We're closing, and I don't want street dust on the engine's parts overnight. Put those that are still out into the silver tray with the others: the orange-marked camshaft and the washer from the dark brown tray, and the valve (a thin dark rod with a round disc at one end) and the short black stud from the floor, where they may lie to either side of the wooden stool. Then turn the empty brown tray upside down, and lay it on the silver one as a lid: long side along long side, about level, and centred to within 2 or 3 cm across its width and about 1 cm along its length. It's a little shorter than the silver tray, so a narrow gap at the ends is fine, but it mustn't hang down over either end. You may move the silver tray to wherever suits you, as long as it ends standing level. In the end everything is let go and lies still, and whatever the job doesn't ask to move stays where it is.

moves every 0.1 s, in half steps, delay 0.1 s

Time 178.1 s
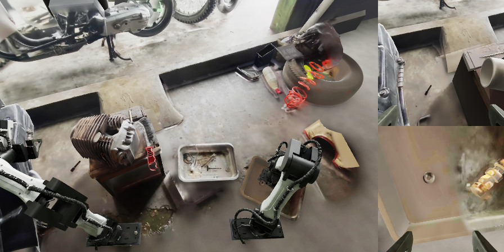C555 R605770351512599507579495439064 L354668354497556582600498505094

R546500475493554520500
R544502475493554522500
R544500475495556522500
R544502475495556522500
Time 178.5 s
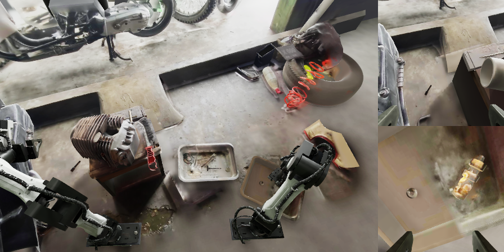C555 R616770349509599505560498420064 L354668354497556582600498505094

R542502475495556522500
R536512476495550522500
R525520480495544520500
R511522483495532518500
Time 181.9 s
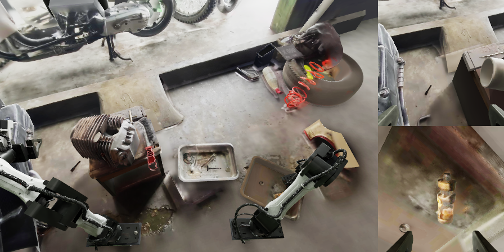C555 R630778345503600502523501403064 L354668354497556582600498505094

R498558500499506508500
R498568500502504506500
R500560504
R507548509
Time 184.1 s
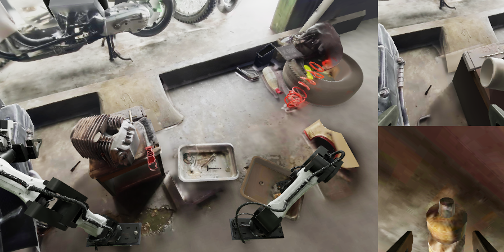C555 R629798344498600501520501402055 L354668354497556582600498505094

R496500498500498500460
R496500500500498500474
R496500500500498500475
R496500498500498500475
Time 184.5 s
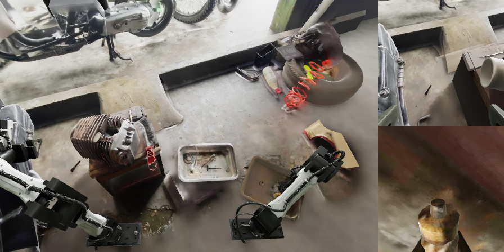C555 R629798344498600501520501402027 L354668354497556582600498505094

hold
hold
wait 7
R491486491498500502490
R483472485496500504490
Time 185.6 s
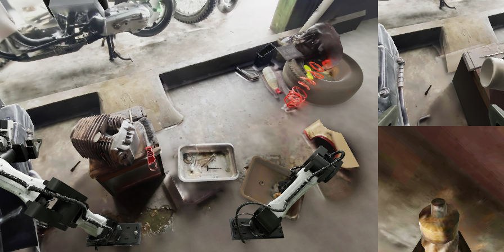C555 R629798344499600501520501402026 L354668354497556582600498505094

R481454485496500506490
R487438489
R504410504500498500490
R511388513
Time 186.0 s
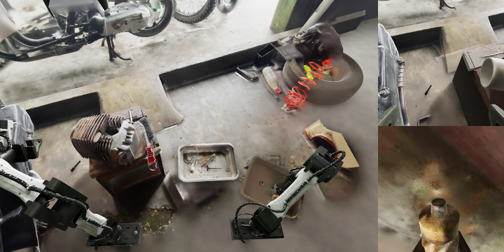C555 R624795340495600498520499402026 L354668354497556582600498505094

R503384518500490498490
R487390517498482502490
R469412514496472506490
R457430509493464508490
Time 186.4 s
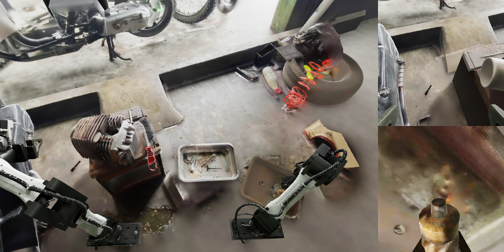C555 R626780345499600502526502403026 L354668354497556582600498505094

R453450511493458508490
R455464515496452506490
R456472521496446504490
R458474525498444504490
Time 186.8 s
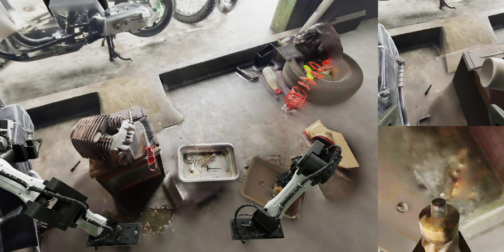C555 R620777346496600499543500410026 L354668354497556582600498505094

R462476526498444502490
R462478526498444502490
R464482528498444502490
R466484530498444502490
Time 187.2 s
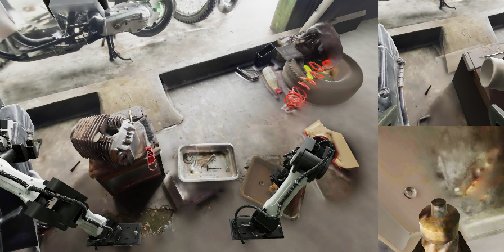C555 R613777351496600497566501425026 L354668354497556582600498505094

R472484534500444502490
R478484537500448500490
R488484533500460500490
R488486531500462500490
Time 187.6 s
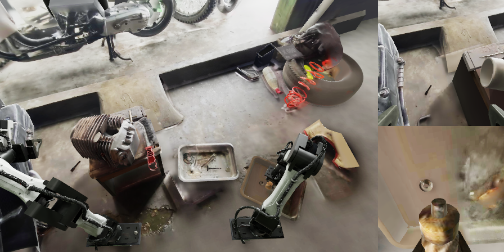C555 R608777355496600497583502445026 L354668354497556582600498505094

R488488523498466500490
R485490519496466502490
R489492513496476502490
R493492514496478500490
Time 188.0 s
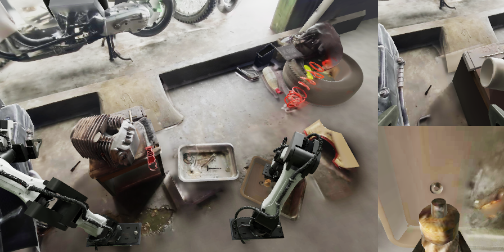C555 R606776359497600498592502460026 L354668354497556582600498505094

R493492514496478500490
R493492516498478500490
R495490518498482500490
R499490518500486500490
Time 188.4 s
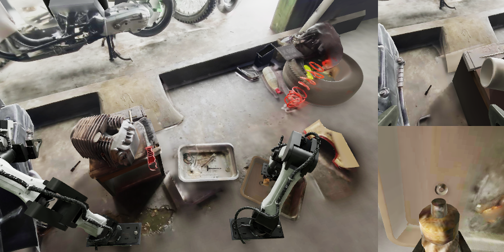C555 R604776360497600498594502467026 L354668354497556582600498505094

R501490516500490500490
R501490514500492500490
R503490512
R503490512
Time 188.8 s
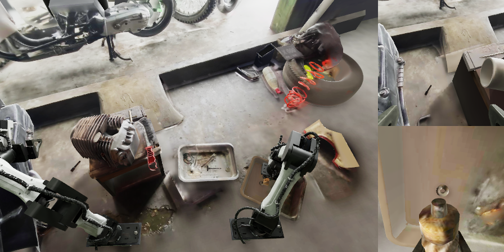C555 R604776361497600498596502471026 L354668354497556582600498505094

R503490512
R503490512
R503490510
R501492508
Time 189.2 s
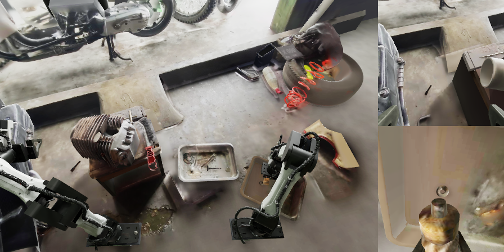C555 R604776361497600498596502472026 L354668354497556582600498505094

R498496502
R496496498
R498496498
R498496498
R500496498
R500496498
R500496498
R500496498
R500496498
R500496498
R498496504498496500490
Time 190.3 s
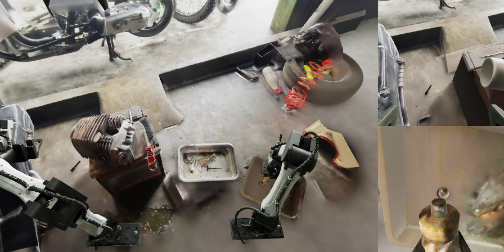C555 R604776362497600498596502473026 L354668354497556582600498505094

R495498510498492500490
R487502513498484500490
R479506511496476502490
R469508512494464502490
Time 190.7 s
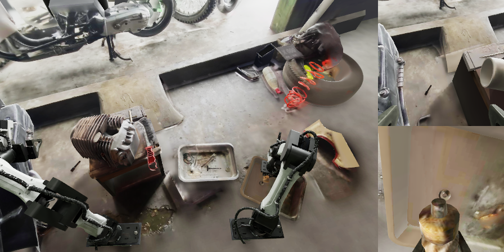C555 R604775364497600498597502477026 L354668354497556582600498505094

R465508514494456502490
R463504520496452500490
R465502520498448498490
R467504520496448498490
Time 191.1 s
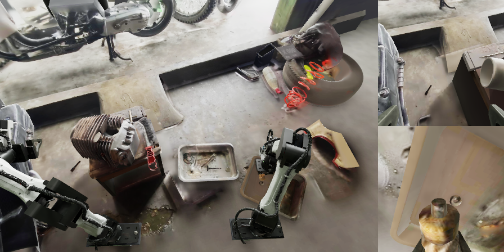C555 R597776368497600496600503502026 L354668354497556582600498505094

R467504520496446498490
R469506520496446498490
R469504518496446498490
R469504518496446496490
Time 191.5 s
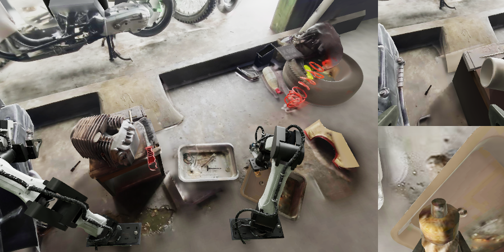C555 R591776372498600496597503526026 L354668354497556582600498505094

R469504518496446496490
R467504518496444498490
R467504518496444498490
R467504518496444498490
